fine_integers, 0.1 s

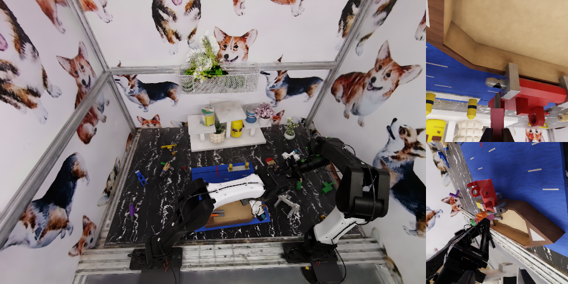R 266 -216 173, -2 82 -57, -25 -56 -79, 33. L 221 -57 111, 45 23 -86, -46 89 0, 9. Camera -145 74 863, 66 -1 -75, -3 -100 -2
26621,-21559,17255,-21681,2701,1669,3263,22098,-5711,11081,-6253,25433,1648,898

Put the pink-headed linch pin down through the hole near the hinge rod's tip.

26620,-21562,17259,-21685,2699,1665,3276,22190,-5708,10712,-6384,25472,1589,0
